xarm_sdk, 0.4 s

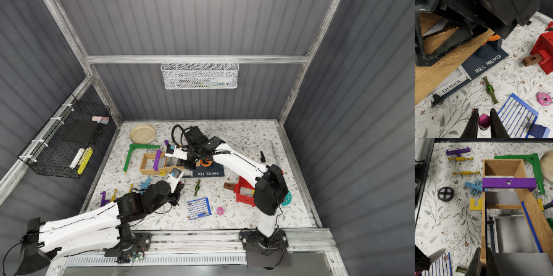R 282 78 206, 4 70 -71, 100 -4 2, 5. L 193 65 174, 66 -48 -58, -60 -80 -1, 12. Camera -119 -55 894, 63 0 -78, -1 -100 -1
right.set_servo_cartesian([281.7, 77.8, 206.3, 178.7, -44.8, 88.8])
right.set_gripper_position(46)
left.set_servo_cartesian([193.4, 64.6, 173.9, -179.4, -54.8, -37.0])
left.set_gripper_position(109)

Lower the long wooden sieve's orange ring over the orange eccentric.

right.set_servo_cartesian([289.1, 77.6, 185.3, 179.8, -44.6, 89.7])
right.set_gripper_position(0)
left.set_servo_cartesian([193.6, 64.7, 174.0, -179.4, -54.9, -37.0])
left.set_gripper_position(0)
